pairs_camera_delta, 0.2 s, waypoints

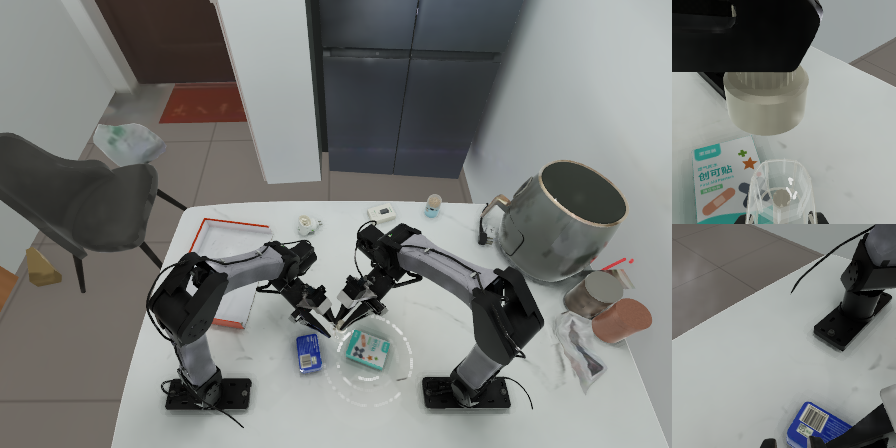R 12 212 789, -68 73 -3, -68 -61 42, 16. L -13 246 865, 70 70 -10, -67 60 -44, 26. Camera 980, -3 -57 -82

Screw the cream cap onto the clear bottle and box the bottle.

R: position x=-13 y=-4 z=+13 rotation rx=-1.2 ry=+0.8 rz=-0.2 grip=-16 | L: position x=+2 y=-1 z=+1 rotation rx=+0.8 ry=+0.3 rz=-0.3 grip=-26
